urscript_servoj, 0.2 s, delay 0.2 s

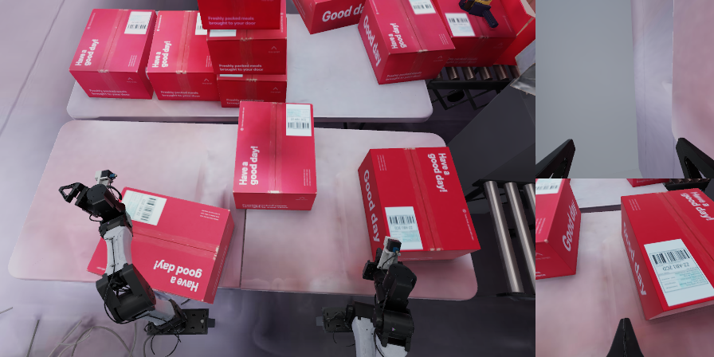R joints -11 29 55 -60 0 0, 182 -346 287, 82 -16 -55, -20 -98 -1, 0. L joints 27 96 65 17 -41 80, 380 630 274, 35 92 -18, -5 -17 -98, 94. Camera -17 0 1248, 42 -1 -91, -1 -100 1
servoj([-0.1977, 0.5036, 0.9558, -1.0400, 0.0021, 0.0052]) # right
rq_move(255) # right
servoj([0.4767, 1.6690, 1.1380, 0.2912, -0.7119, 1.3923]) # left
rq_move(1) # left

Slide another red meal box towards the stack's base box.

servoj([0.5083, 1.7145, 1.1782, 0.2551, -0.7831, 1.3863]) # left
rq_move(0) # left
